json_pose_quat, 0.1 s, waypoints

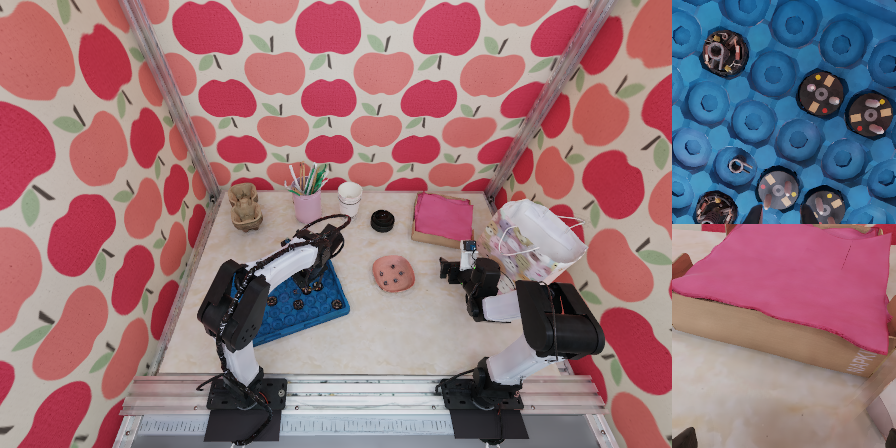R 381 -326 59, 90 -2 -43, 0 -100 6, 93. L 306 174 74, 22 24 -95, 67 -74 -3, 19. Camera -128 80 875, 63 0 -78, 0 -100 0
{"right": {"position": [0.381, -0.326, 0.059], "rotation": [0.024, 0.846, 0.017, 0.533], "gripper": 0.093}, "left": {"position": [0.306, 0.174, 0.074], "rotation": [0.075, -0.921, -0.354, -0.146], "gripper": 0.019}}

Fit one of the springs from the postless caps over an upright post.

{"left": {"position": [0.300, 0.179, 0.076], "rotation": [0.054, -0.963, -0.230, -0.130]}}
